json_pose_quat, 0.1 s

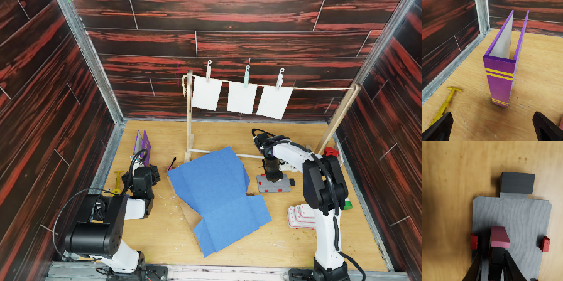R 392 -209 21, 1 -26 -97, -99 -11 1, 25. L 376 367 87, 82 41 -41, 42 -91 -7, 91. Camera -101 53 893, 63 2 -78, 3 -100 0
{"right": {"position": [0.392, -0.209, 0.021], "rotation": [0.092, 0.738, -0.662, 0.092], "gripper": 0.025}, "left": {"position": [0.376, 0.367, 0.087], "rotation": [0.147, -0.823, -0.161, -0.524], "gripper": 0.091}}

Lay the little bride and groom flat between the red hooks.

{"right": {"position": [0.394, -0.208, 0.021], "rotation": [0.088, 0.739, -0.661, 0.093]}}
